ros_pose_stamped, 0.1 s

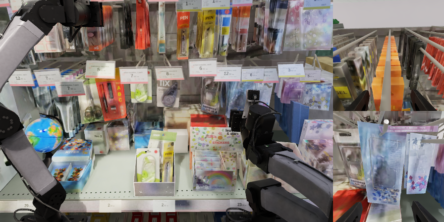R 254 -308 278, 98 -17 10, -17 -99 -1, 70. L 294 203 594, 100 0 -2, 0 -100 -1, 59. Camera -517 -37 609, 92 1 -39, 0 -100 -1
right_pose: {position: {x: 0.2542, y: -0.3085, z: 0.2781}, orientation: {x: 0.667, y: -0.060, z: 0.741, w: 0.059}}
right_gripper: {position: 0.0697}
left_pose: {position: {x: 0.2941, y: 0.2030, z: 0.5943}, orientation: {x: -0.713, y: 0.001, z: -0.701, w: 0.004}}
left_gripper: {position: 0.0588}

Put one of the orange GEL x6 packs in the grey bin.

right_pose: {position: {x: 0.2543, y: -0.3084, z: 0.2776}, orientation: {x: 0.667, y: -0.060, z: 0.740, w: 0.059}}
right_gripper: {position: 0.0696}
left_pose: {position: {x: 0.2940, y: 0.2030, z: 0.5962}, orientation: {x: -0.711, y: -0.003, z: -0.704, w: 0.002}}
left_gripper: {position: 0.0597}
